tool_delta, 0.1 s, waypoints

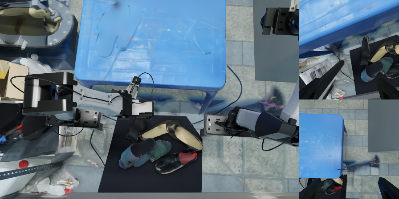R 375 643 358, 2 87 49, 100 0 -3, 92. L -95 974 187, -6 93 35, 91 19 -37, 92. Camera 1455, 0 98 20, 100 0 0

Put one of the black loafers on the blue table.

L479533529502502494500
